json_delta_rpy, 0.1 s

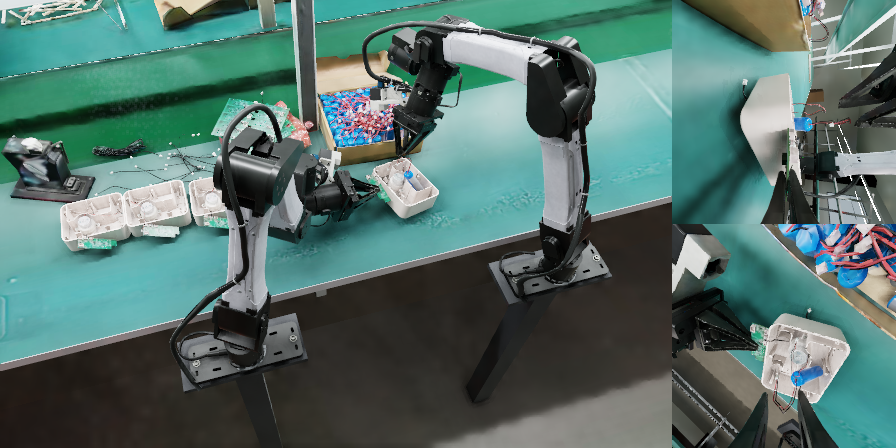R 293 -87 121, -23 36 -91, 47 -78 -42, 23. L 254 -12 57, 13 -96 -24, -10 -25 96, 2. Camera -443 269 1004, 55 -16 -82, -27 -96 0

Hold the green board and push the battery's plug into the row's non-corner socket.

{"right": {"position": {"x": -0.4, "y": -0.2, "z": 0.2}, "grip": 0.24}, "left": {"grip": 0.00}}
